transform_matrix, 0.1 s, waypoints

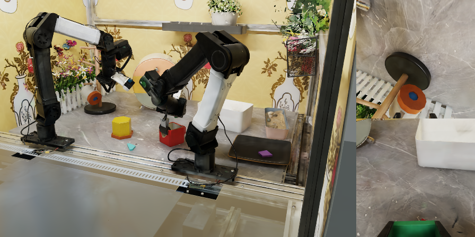R 228 -130 123, 86 -1 -50, -4 -100 -5, 43. L 326 233 151, 40 30 -87, -92 7 -40, 27. Camera -887 -568 528, 87 34 -34, 37 -93 0
right matrix: 0.502 -0.042 0.864 0.228 -0.066 -0.998 -0.011 -0.130 0.862 -0.052 -0.504 0.123; gripper: 0.043
left matrix: 0.055 -0.916 0.398 0.326 -0.951 0.074 0.301 0.233 -0.305 -0.395 -0.867 0.151; gripper: 0.027

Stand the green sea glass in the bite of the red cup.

right matrix: 0.314 0.279 0.907 0.236 0.182 -0.956 0.231 -0.066 0.932 0.092 -0.351 0.140; gripper: 0.035
left matrix: 0.136 -0.976 0.170 0.299 -0.991 -0.137 0.006 0.167 0.017 -0.169 -0.985 0.163
